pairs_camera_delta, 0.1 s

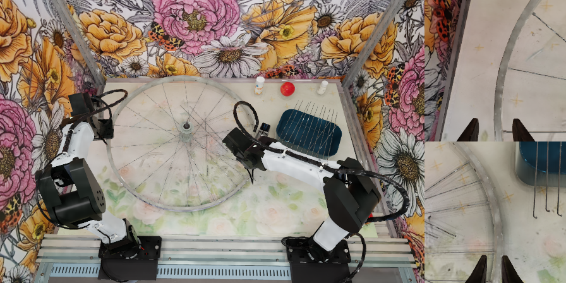R 154 47 925, 22 -3 97, 91 35 -20, 17. L -397 -38 944, -15 2 99, 99 -7 15, 36. Camera 928, -1 -51 -86

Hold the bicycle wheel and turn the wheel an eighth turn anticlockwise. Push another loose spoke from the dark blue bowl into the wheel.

R: position x=+39 y=+4 z=-15 rotation rx=+0.2 ry=+2.9 rz=+4.5 grip=+1 | L: position x=+2 y=-5 z=+15 rotation rx=-2.3 ry=+3.0 rz=+2.9 grip=+1
